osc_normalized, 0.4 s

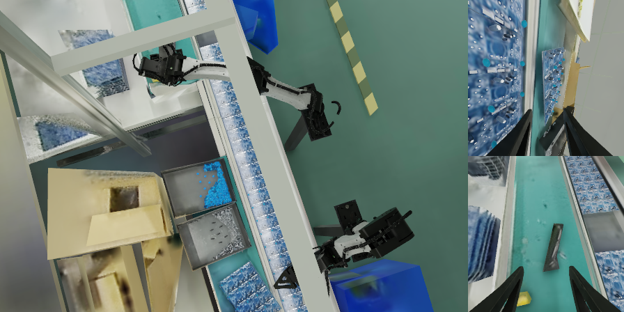R 454 -576 86, -5 -71 -70, -100 9 -2, 67. L 319 315 55, 87 24 -44, 42 11 90, 46. Camera 414 100 1706, -5 -15 -99, -95 30 0

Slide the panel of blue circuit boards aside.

[0.028, -0.045, -0.049, -0.008, -0.011, -0.042, -0.41, -0.001, 0.001, -0.064, 0.001, 0.003, 0.001, 0.02]
